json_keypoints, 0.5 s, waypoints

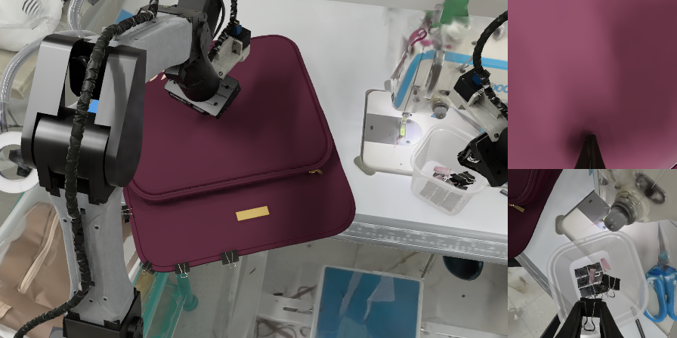R 350 -189 120, 39 37 -84, 71 -70 2, 18. L 415 202 74, 31 -13 -94, -42 -91 -1, 0. Camera -211 28 821, 57 10 -82, 17 -99 0
{"right": {"points": [302.5, -233.6, 221.1, 336.1, -175.2, 120.0, 363.4, -202.2, 120.8]}, "left": {"points": [378.3, 217.5, 186.8, 411.0, 192.7, 73.5, 419.3, 210.8, 73.7]}}

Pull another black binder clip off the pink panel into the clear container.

{"right": {"points": [312.1, -239.8, 207.3, 346.5, -179.5, 108.1, 370.3, -202.1, 108.0]}, "left": {"points": [379.9, 216.9, 178.1, 411.9, 191.5, 64.8, 420.4, 210.0, 64.9]}}
